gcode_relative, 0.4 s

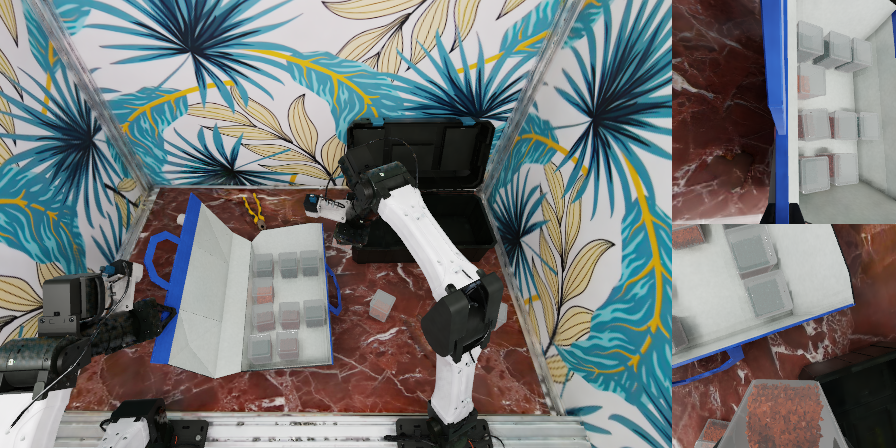R 380 -92 236, 26 29 -92, 95 -24 19, 50. L 176 248 245, 59 -34 -73, 7 -88 47, 5. Camera -111 -66 884, 62 -1 -78, 0 -100 1

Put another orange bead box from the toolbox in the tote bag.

T1 G91 G1 X-16.0 Y43.8 Z-1.9 A-0.1 B1.3 C4.3 S38.6
T2 G91 G1 X0.0 Y0.0 Z0.0 A0.0 B0.0 C0.0 S0.0
